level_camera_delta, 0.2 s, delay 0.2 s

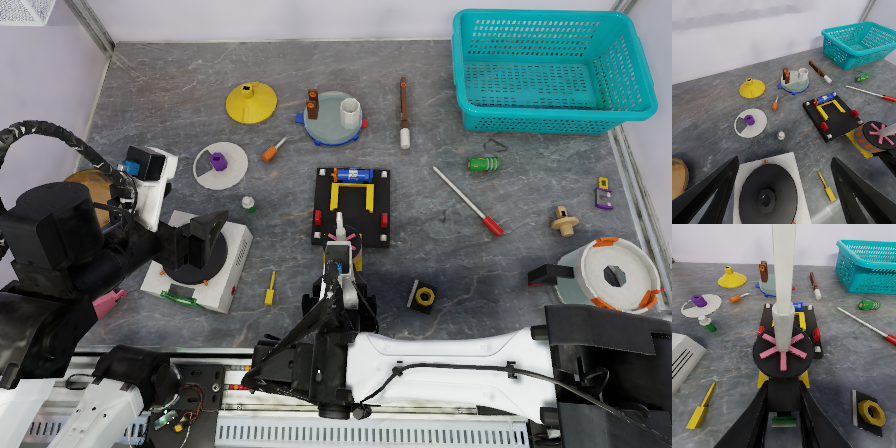R -10 593 164, 4 48 87, 100 -3 -3, 26. L -218 486 233, 38 54 75, 89 0 -45, 95. Camera 693, -3 92 38, 100 3 0

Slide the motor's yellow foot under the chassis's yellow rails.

R509514539503500502474 L500500500500500500500
